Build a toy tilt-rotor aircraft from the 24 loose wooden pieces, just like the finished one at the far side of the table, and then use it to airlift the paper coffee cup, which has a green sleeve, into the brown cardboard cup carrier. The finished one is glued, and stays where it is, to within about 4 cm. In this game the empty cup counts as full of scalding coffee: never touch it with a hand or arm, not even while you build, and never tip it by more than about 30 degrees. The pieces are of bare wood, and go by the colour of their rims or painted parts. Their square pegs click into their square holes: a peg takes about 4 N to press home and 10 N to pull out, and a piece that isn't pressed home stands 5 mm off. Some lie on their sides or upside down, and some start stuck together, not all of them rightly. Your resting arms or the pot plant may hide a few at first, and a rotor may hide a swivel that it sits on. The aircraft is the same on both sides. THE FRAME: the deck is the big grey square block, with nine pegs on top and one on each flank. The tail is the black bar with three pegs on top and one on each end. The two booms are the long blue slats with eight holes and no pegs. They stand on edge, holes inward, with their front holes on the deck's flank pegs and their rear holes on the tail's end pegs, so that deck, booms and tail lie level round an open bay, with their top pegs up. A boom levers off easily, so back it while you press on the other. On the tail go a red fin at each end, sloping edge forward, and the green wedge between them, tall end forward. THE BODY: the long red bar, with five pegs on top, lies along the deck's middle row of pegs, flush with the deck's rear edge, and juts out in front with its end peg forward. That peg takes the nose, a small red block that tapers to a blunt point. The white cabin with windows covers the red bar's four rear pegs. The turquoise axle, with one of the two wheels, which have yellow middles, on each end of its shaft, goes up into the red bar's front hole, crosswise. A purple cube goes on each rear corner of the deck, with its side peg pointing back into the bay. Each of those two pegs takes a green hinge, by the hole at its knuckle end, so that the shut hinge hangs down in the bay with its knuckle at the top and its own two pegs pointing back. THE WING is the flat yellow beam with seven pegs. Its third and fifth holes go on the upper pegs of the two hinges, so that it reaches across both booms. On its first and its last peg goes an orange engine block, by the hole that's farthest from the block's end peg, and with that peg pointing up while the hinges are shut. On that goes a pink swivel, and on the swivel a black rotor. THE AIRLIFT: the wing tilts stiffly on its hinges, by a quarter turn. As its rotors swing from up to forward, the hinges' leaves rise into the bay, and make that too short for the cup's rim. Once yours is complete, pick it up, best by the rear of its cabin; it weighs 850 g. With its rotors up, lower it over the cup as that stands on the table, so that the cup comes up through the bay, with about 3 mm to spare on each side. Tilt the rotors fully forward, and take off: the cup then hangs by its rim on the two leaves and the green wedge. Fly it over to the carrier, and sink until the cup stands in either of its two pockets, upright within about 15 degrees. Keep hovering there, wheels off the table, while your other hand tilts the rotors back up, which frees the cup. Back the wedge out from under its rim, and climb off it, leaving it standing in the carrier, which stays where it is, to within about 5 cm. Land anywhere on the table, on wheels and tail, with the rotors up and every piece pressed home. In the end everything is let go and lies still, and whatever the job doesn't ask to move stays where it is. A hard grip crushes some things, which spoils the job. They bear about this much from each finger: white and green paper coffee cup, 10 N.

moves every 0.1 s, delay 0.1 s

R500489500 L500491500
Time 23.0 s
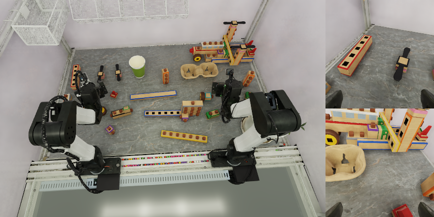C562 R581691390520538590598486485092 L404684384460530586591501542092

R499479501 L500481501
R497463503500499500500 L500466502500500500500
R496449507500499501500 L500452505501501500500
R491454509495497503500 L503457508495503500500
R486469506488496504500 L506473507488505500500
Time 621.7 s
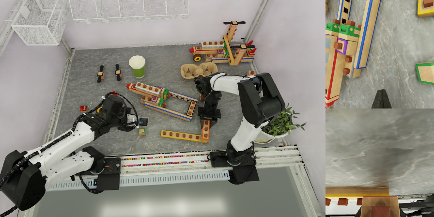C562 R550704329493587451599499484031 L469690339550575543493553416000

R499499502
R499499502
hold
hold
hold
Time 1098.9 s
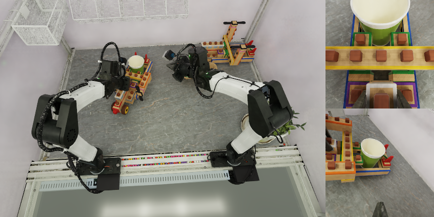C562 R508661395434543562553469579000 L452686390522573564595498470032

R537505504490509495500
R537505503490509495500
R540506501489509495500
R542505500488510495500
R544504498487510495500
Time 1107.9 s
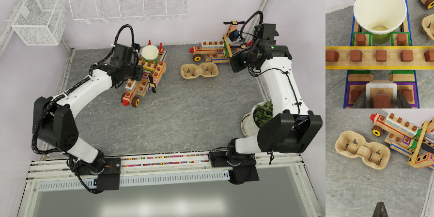C562 R574650387483577562588483544000 L473665389526572564593498464032

L522499497
L523498497
L524499497500500501490
L524500497
L523501497500500502490
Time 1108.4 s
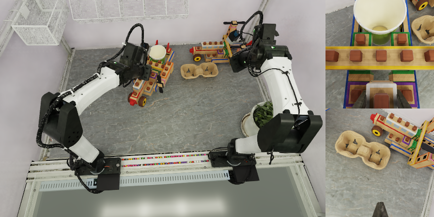C562 R574650387483577562588483544000 L482664389529572563592497461032

L522501497
L522501497500500502490
L522500497
L522500497500500502490
L522500497
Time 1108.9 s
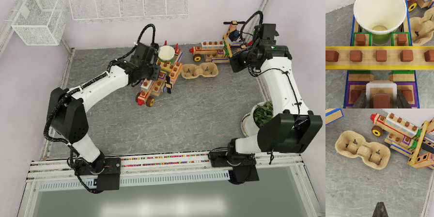C562 R574650387483577562588483544000 L492664388531572562591497458032

L521501497
L520501496501499503490
L519502496501499503490
L519501496501499503490
L519501497501499503490
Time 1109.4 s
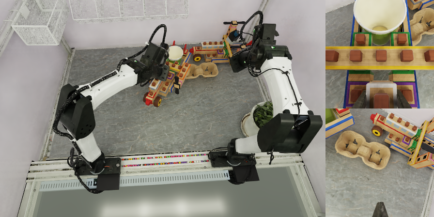C562 R574650387483577562588483544000 L502665388532572561590497456032

L524500497501500503490
L527500497501500503490
L521500497501499503490
L518501496501499503490
L513501496500498503490
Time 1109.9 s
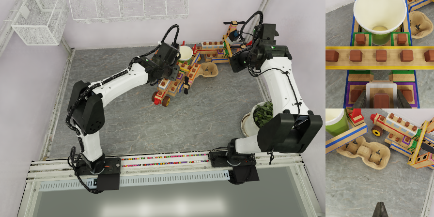C562 R574650387483577562588483544000 L512665388534572560588497453032

L511501497501498504490
L507501498501498504490
L506501497501498504490
L505500497501498503490
L506500497501498503490
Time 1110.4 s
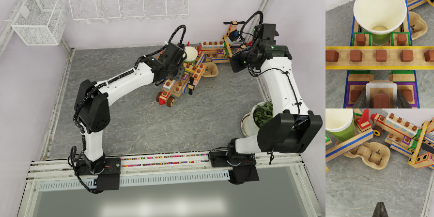C562 R574650387483577562588483544000 L516665388534573560588497453032

L506500497501498503490
L504500497502498503490
L504500496502498503490
L503501497502498504490
L502500498502498504490
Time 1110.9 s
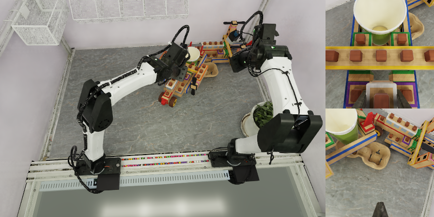C562 R574650387483577562588483544000 L519665388535573559588497452032

L500500498502498503490
L498500498501498503490
L497499498501497503490
L497499498501498503490
L498499498501498503490
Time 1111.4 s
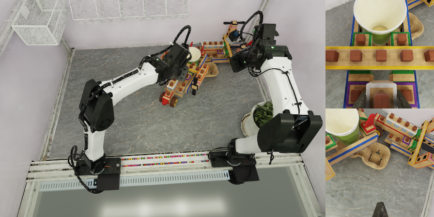C562 R574650387483577562588483544000 L520665387533573560588498453032

hold
hold
hold
L499502501
L499502501
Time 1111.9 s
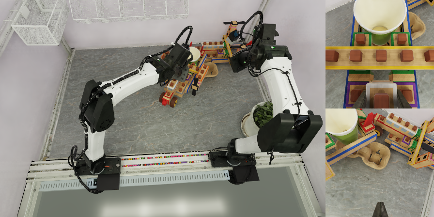C562 R574650387483577562588483544000 L519665387532573561589500454032

hold
hold
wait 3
L503502500
L506504499499501500490
L506509499
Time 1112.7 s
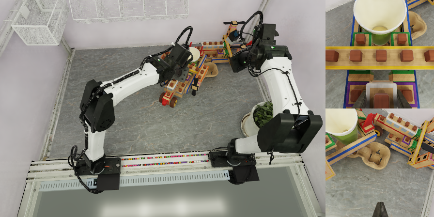C562 R574650387483577562588483544000 L520666387531573560589500454032

L505511498
L504510497
L504511497
L504513498
L503516498
L503519498
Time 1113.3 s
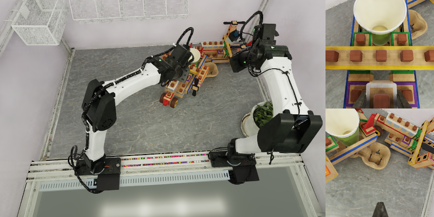C562 R574650387483577562588483544000 L520667388531573560589500454032

L503521497
L503518497
L503514497
L503511498
L503509498
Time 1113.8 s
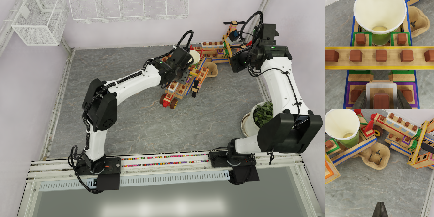C562 R574650387483577562588483544000 L520670388531574560589500454032

L503510497
L502510497
L502509497
L501505497
L502500499
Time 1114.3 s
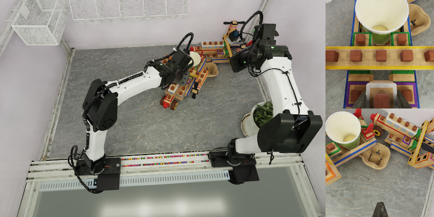C562 R574650387483577562588483544000 L521673387531574560588500453032

hold
hold
hold
hold
hold
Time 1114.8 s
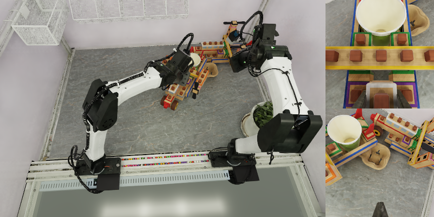C562 R574650387483577562588483544000 L521672387532573560588500453032

L498502502
L497504503
L497505504500499500490
L498507503
L498507503
L498508504
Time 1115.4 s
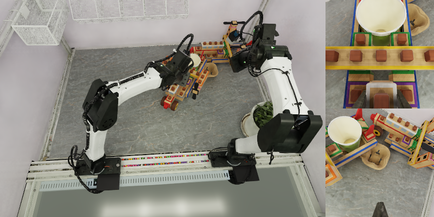C562 R574650387483577562588483544000 L521674387532573560588500453032

L498508504
L498507503
L499507503
L499506503
L498505503
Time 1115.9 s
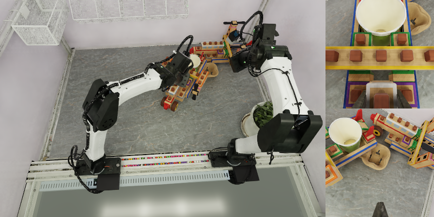C562 R574650387483577562588483544000 L521675387532573560588500453032

L498505503
L498505503
L499504502
L498504502
L498504501
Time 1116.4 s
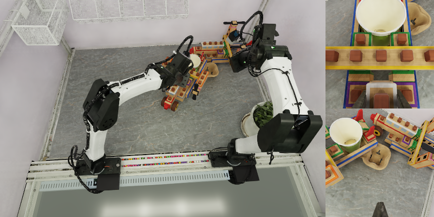C562 R574650387483577562588483544000 L522676387532573560588500453032

L498502501
L498501501
L498500501
L498499501
L498499501
L498499501
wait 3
R501492494
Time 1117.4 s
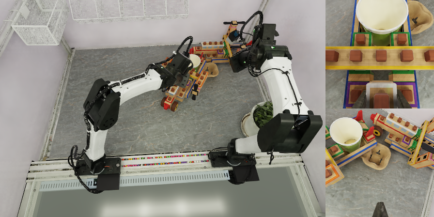C562 R574650387483577562588483544000 L521676388532573560588500453032

R502484487
R485473483502500496500
R466460482506499493500
R455460482510499491500
R457469482512502493500
R467481483512506494500
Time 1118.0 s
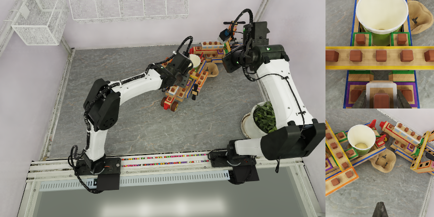C562 R561641381484573566583474549000 L521676388532573560588500453032

R484491490508508496500
R484493491510508497500
R480491489514508499500
R472490484517507500500
R471490481520507504500
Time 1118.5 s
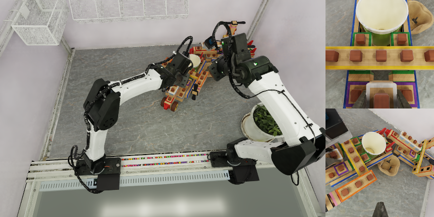C562 R546642371487566574581465546000 L521676388532573560588500453032

R476492483522509507500
R479496484521510509500
R483502486520509511500
R486507489519510513500
R489511490517509513500
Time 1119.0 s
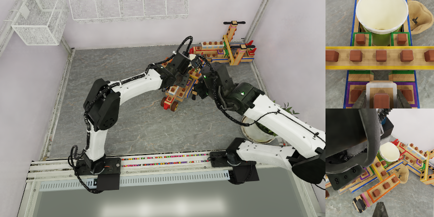C562 R537649362484553583583462540000 L521676388532573560589500453032

R492514492516508513500
R495516494514508513500
R498519494513507513500
R498507498511506512500
R499506498510506512500
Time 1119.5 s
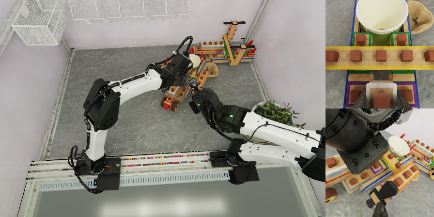C562 R535665356483544588586464535000 L521676388532573560589500453032

R500505499510505512500
R501511497509504511500
R502510497507504509500
R500503499507504509500
R498497504507504509500
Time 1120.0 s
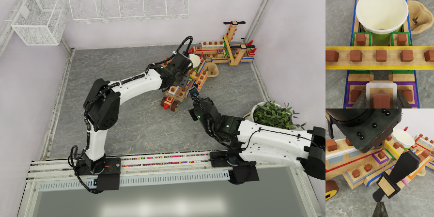C562 R535673354482539590589467532000 L521676388532573560589500453032

R499496508506504508500
R499496510505503506500
R499496510504503505500
R499497510503502504500
R498498509503501503500
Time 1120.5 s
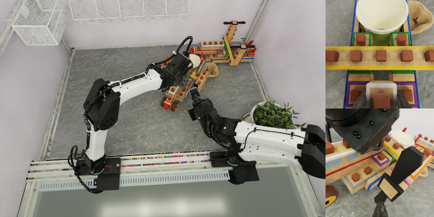C562 R535675357482535592591471529000 L521676388532573560589500453032

R498499508503500503500
R498498505503500502500
R498496504502500502500
R498494502502500502500
R499495502
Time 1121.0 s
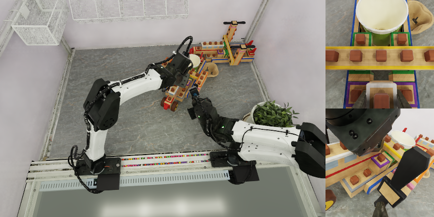C562 R534676358482534592591472529000 L521676388532573560589500453032

R499494502
R500495502
R500495502
R500496502
R500497501
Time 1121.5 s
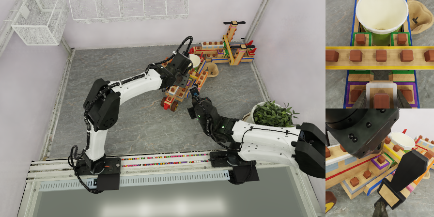C562 R534675359481533592592472529000 L521676388532573560589500453032

R500498501
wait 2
R499496500501502501500
R497492499502503501500
R498492500502503501500
R500492502502503501500
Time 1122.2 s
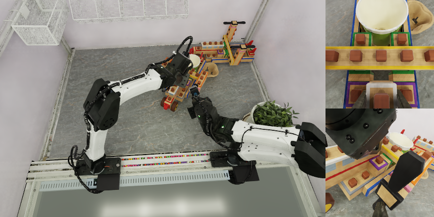C562 R535675359483533593592471527000 L521676388532574560589500453032

R501492504501502502500
R501493505
R502485509497501505500
R503477514493500507500
R504472516490499509500
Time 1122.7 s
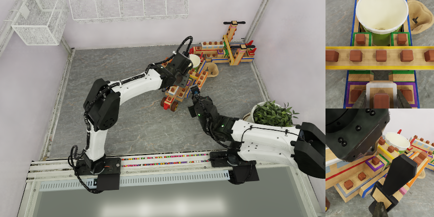C562 R536671362484536592593474526000 L520676388531573561589500455032

R507472516488499509500 L502500497
R509478515487499509500 L503500496
R510483515485499508500 L503501495499503501490
R510489513484499507500 L504501495499503500490
R509494513483498507500 L504500496499503500490
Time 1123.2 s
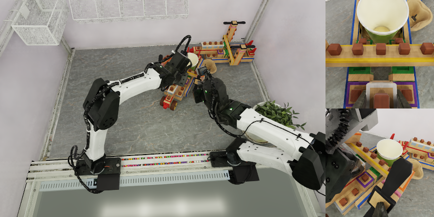C562 R539660371481543588596488527000 L519677389529574561590501456032

R508497512482498507500 L505499497
R507499511482497507500 L505498498
R506500511481497507500 L505496500
R505501511481496508500 L505496501
R505502511482496509500 L504496502
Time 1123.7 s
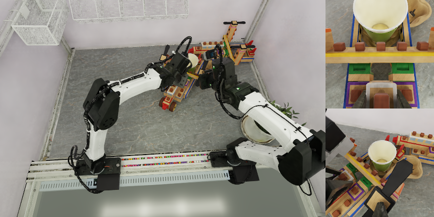C562 R545655381477557579596501527000 L519677388530575559589501454032

R505503511482496509500 L504496502
R504505510482496509500 L503496503
R504505511482496510500 L502496503
R500506503486496508500 L502496504
R499507502487496507500 L501496504
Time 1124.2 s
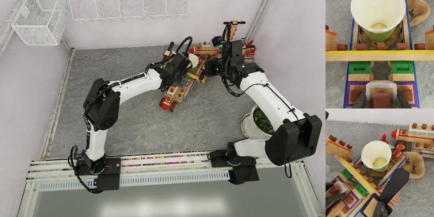C562 R550655389473567569596514525000 L520677387531575559588501453032

R498507501487495507500 L501496504
R500508504487496507500 L501496504
R499508500490497505500 L501496504
R497507497491496504500 L501496504
R496506496491496504500 L501496504
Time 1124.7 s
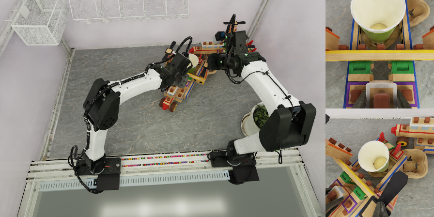C562 R551656392469571564595521524000 L520677387531575559588500453032

R498507498490496505500 L501496504
R498508499490497505500 L501496503
R498508498490496504500 L501497503
R497508497491496504500 L500497503
R496507495492496503500 L501497503
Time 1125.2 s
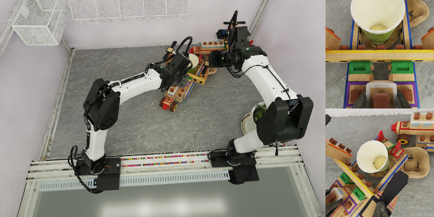C562 R553657395467573560594525523000 L520677387531575559588500453032

R494506492494497503500 L501497502
R494505491494497502500 L501497502
R494505491495497502500 L501497502
R494505491495497502500 L501497502
R494505491495497502500 L501497502
R494505491495497502500 L501497502
R496505493495498501500 L501497502
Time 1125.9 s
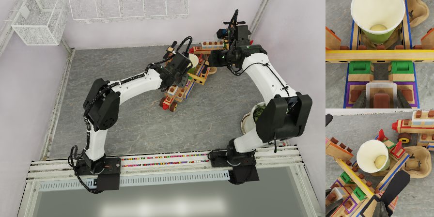C562 R552657395464574557593527523000 L520677387531575559588500453032

R497505494496498501500 L501498502
R498505496497499500500 L501498501
R499506497 L501498501
R500505498 L501498501
R501505499 L500498502
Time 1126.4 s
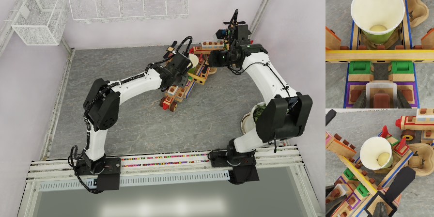C562 R552657394463574555593528524000 L520677387531575559588500453032

R501505499 L501498502
R501504499 L501498502
R501503499 L502497502
R501503499 L502497502
R501502499 L502497502
R502502499 L502497503
R501502499 L502497503
R501502499 L502497502
R501502499 L502497502
R501502500 L502497503
R501502499 L502497503
R501502499 L502497502
R501497499499501501500 L503497502
R500491497498501502500 L502497502
R500483498 L502497502
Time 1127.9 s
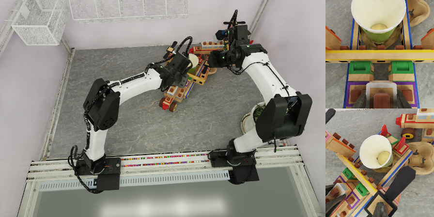C562 R552658393463576554593529524000 L520677387530575559588501453032

R499475499 L503497503
R499476502 L502498502
R498479503503501502500 L502500501
R498483505505501502500 L501503499
R498484506505501502500 L501503499
